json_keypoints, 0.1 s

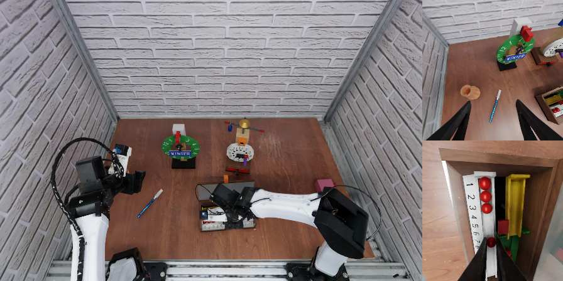R 186 -9 44, 16 17 -97, 98 7 18, 15. L 272 319 239, 76 -17 -63, -21 -98 2, 72. Camera -108 50 896, 62 0 -79, 0 -100 0
{"right": {"points": [166.3, -29.3, 160.7, 168.8, -9.7, 41.1, 203.2, -7.4, 47.3]}, "left": {"points": [181.4, 339.6, 314.9, 262.9, 274.1, 240.1, 281.9, 364.5, 238.7]}}

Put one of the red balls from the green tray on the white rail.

{"right": {"points": [166.5, -29.4, 160.7, 162.5, -10.2, 40.0, 209.5, -7.0, 48.4]}, "left": {"points": [181.3, 339.6, 314.7, 262.7, 274.0, 239.9, 281.8, 364.3, 238.5]}}
